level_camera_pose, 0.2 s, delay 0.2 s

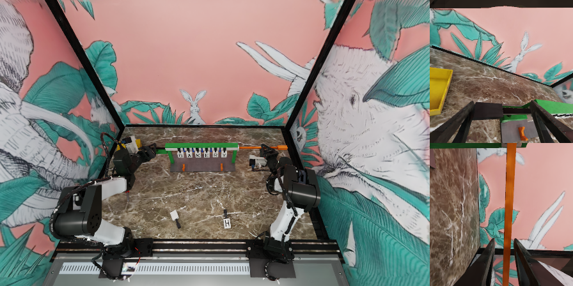R 265 741 571, -31 3 95, 1 -100 3, 32. L -336 720 552, 23 23 95, 87 -49 -9, 90. Camera 897, 1 78 63, 100 -1 0
R566685393469503595501400503032 L416680388523523595587451491090

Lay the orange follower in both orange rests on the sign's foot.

R567684393470501595500400501021 L420680388524523594586451490091
